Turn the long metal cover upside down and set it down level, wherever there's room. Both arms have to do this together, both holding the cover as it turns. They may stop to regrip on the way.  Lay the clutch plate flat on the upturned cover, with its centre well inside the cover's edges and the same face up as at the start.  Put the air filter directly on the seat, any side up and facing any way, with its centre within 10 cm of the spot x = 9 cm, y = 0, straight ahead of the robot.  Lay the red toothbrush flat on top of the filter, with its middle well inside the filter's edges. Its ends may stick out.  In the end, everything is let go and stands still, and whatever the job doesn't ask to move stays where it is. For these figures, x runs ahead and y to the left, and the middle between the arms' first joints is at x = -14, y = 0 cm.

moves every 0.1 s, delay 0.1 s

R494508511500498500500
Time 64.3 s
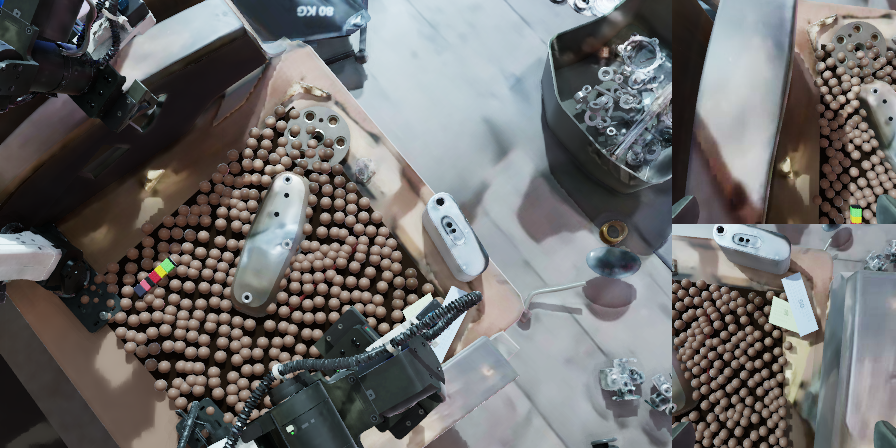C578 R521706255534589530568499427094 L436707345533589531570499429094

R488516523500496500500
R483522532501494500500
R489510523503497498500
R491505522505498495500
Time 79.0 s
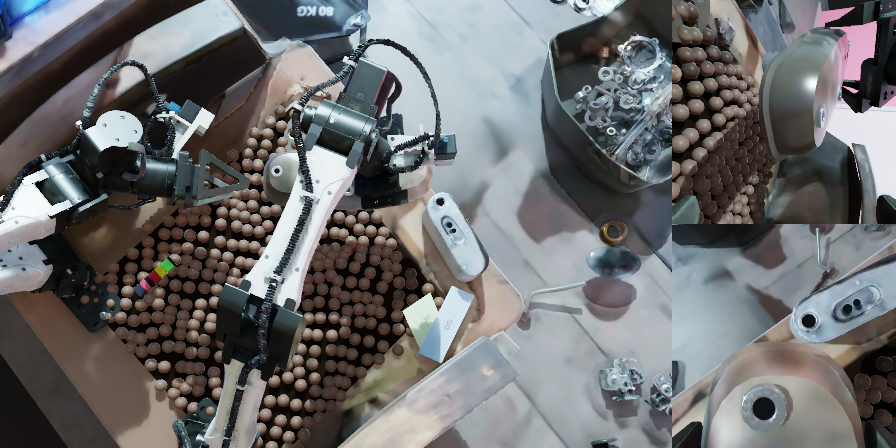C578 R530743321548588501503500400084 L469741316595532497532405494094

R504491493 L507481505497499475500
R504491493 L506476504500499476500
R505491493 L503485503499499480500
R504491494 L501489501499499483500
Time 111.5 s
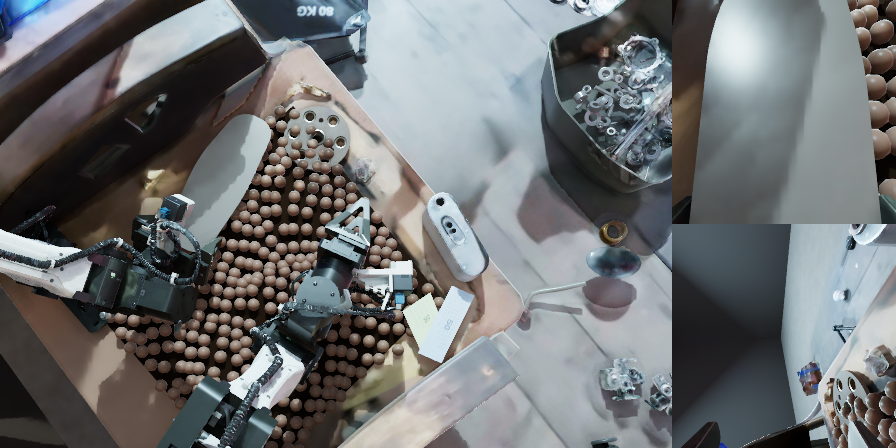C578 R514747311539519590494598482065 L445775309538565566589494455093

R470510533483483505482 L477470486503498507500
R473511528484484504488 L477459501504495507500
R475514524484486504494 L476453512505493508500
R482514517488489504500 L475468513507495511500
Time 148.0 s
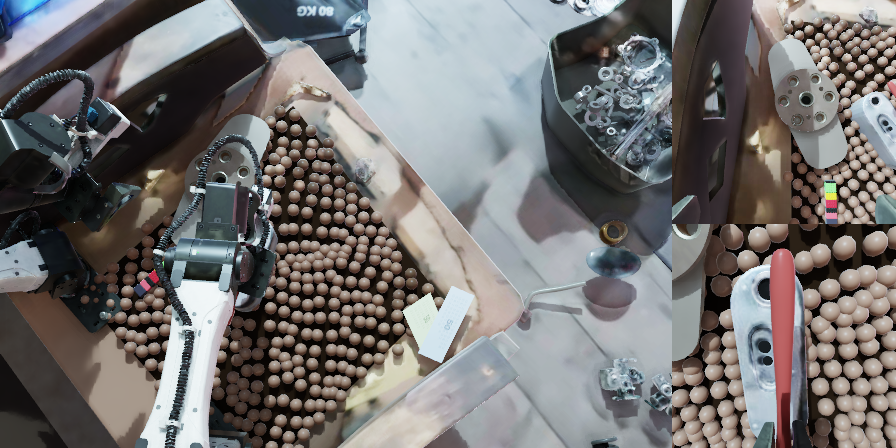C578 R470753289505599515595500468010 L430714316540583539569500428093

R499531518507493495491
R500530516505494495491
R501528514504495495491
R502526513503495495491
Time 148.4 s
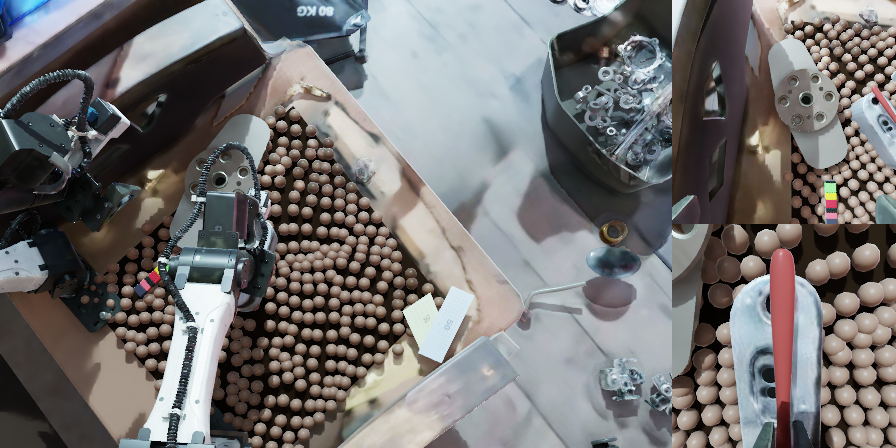C578 R469761292505598520596501471010 L430714316540583539569500428093

R501514506501498497491
R501502501499500499491
hold
hold
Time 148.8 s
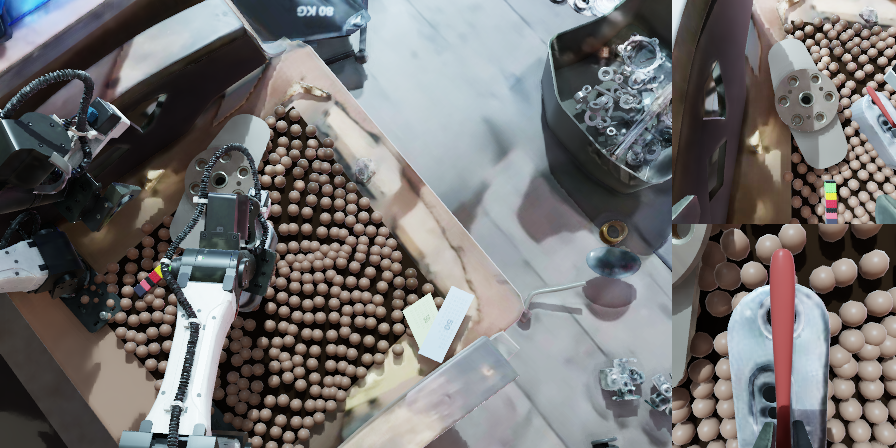C578 R469762292505598521596501472010 L430714316540583539569500428093

hold
R500502501
R501502501
R501502501
R501502501
R501502501
R501502501
R501502501
R501502501
R501502501
R501502501
R501499501500500499514
R501497501500500499508
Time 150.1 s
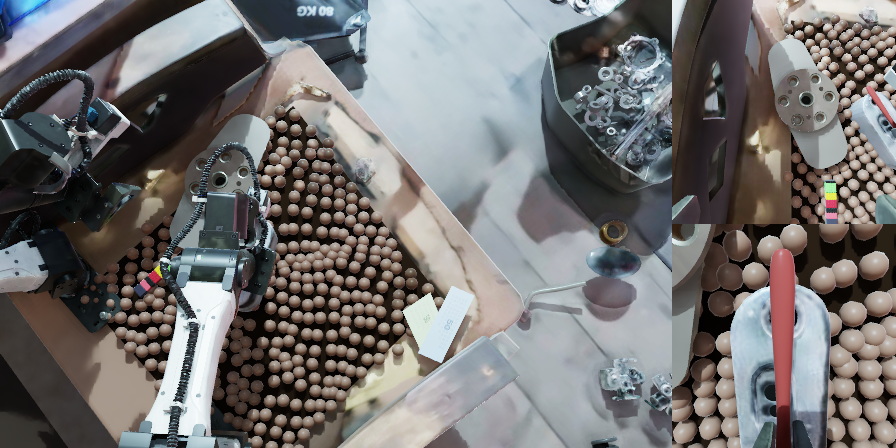C578 R469762293505598521596501472011 L430714316540583539569500428093

R501497501500500499518
R501499500499500499510
R501500498499500500507
R501501498
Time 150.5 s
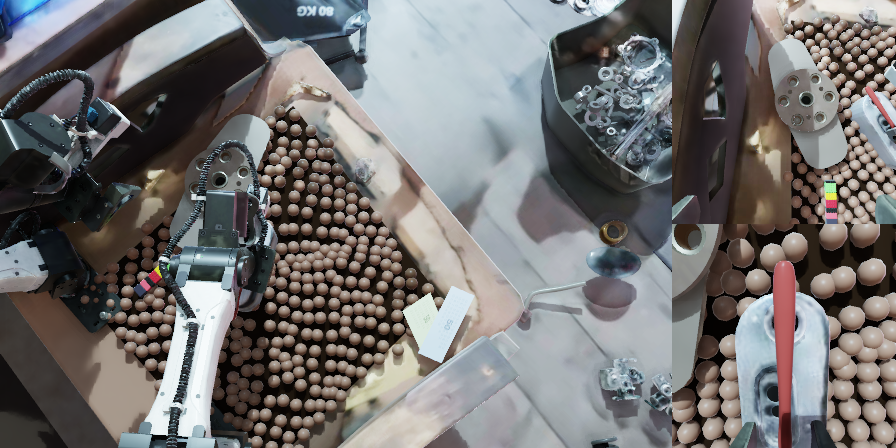C578 R469761293505597522596501472029 L430714316540583539569500428093

R501501498
R501501498
R501485498
R501468498
R501454499504500499513
R501450496507500499513
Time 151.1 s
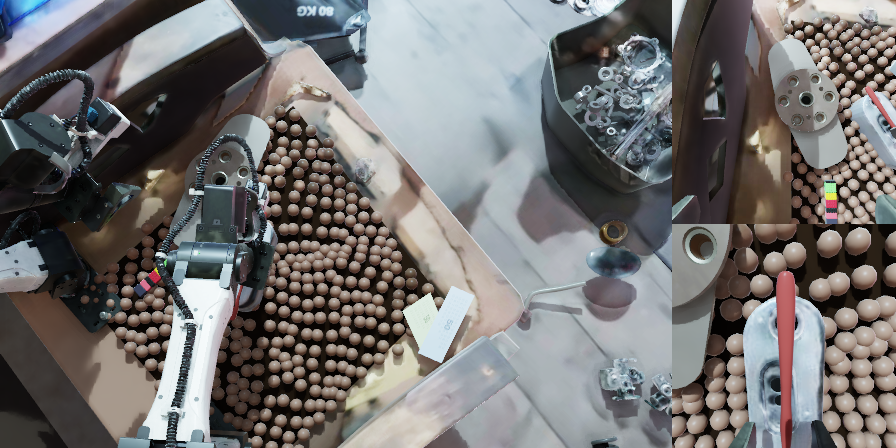C578 R469753296505597524596502472036 L430714316540583539569500428093

R501452491511500498524
R501452491514500498518
R501467493510500498509
R501482496506500499500
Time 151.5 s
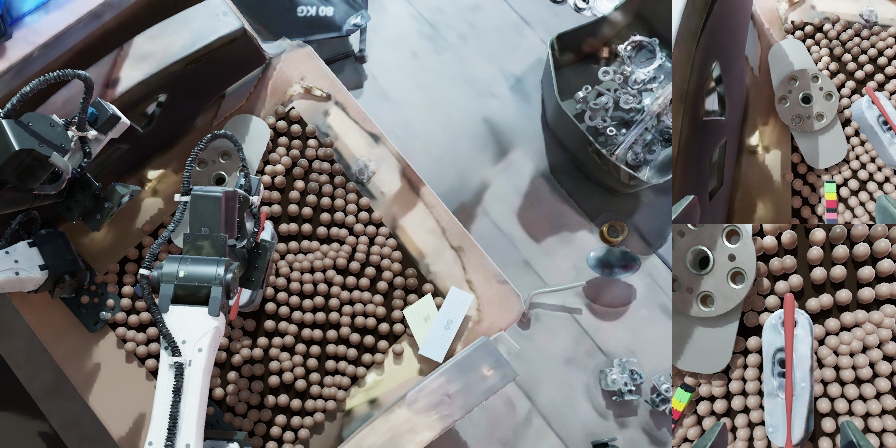C578 R469740294506594534596504472059 L430714316540583539569500428093

R501494498
R502498498
R502498499
R502498499
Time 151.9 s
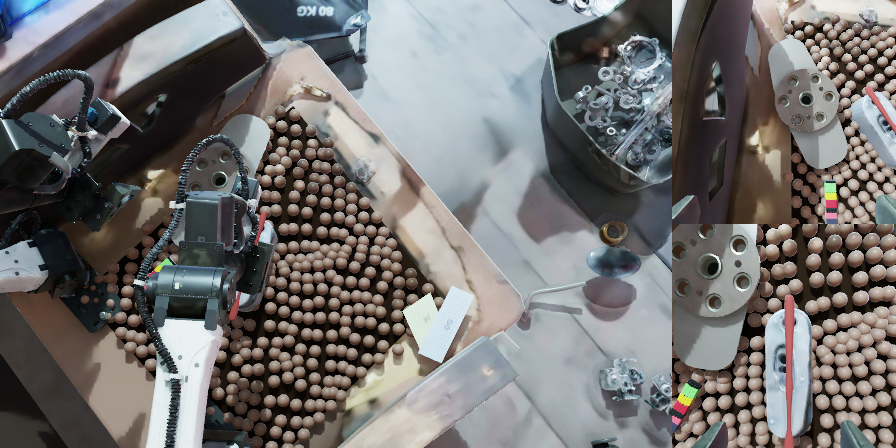C578 R469738294506593536596505472059 L430714316540583539569500428093

R502498499
R501498499
R502498499
R501498499
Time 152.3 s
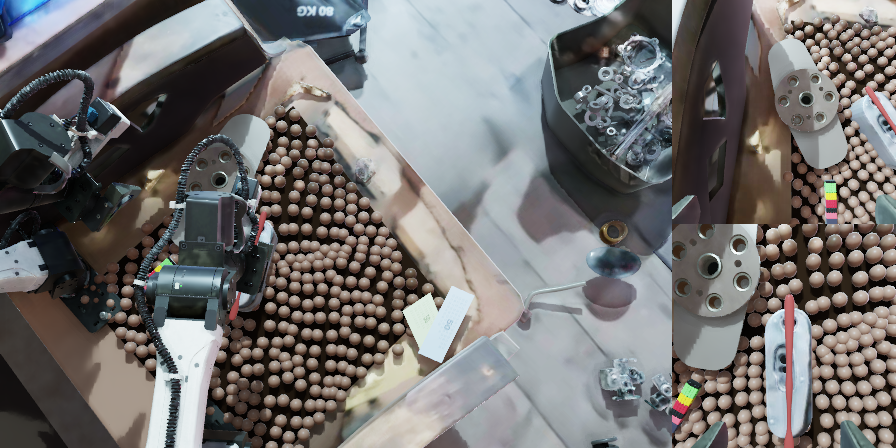C578 R469738294506593536596505472059 L430714316540583539569500428093

R501498499
R502498499
R501498499
R501498499
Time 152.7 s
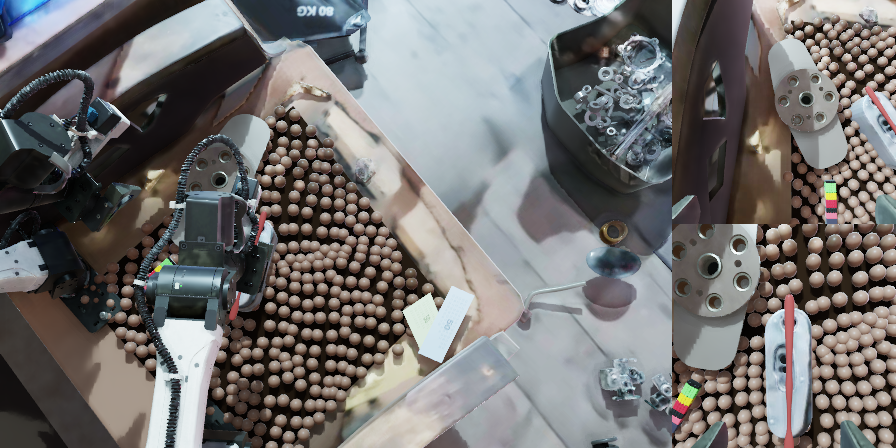C578 R469738294506593536596505472059 L430714316540583539569500428093

R501498499
R501498499
R502498499
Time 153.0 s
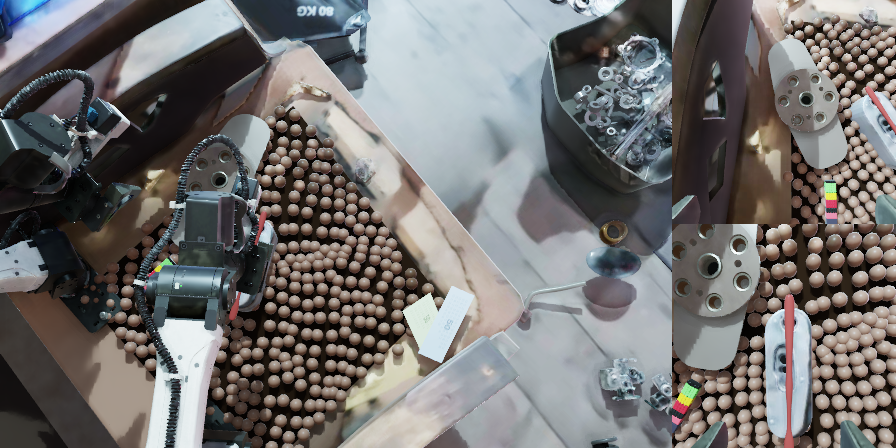C578 R469738294506593536596505472059 L430714316540583539569500428093

R501498499
R501498499
done
